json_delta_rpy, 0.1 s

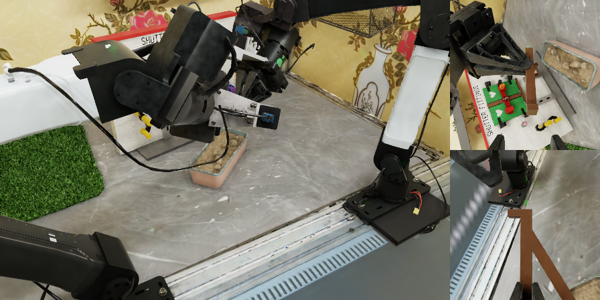R 171 -20 229, -34 76 -55, 94 30 -17, 8. L 116 64 277, 64 -60 -48, -30 37 -88, 37. Camera -355 291 545, 73 -39 -56, -47 -88 0

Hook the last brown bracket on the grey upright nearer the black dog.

{"right": {"grip": 0.00}}
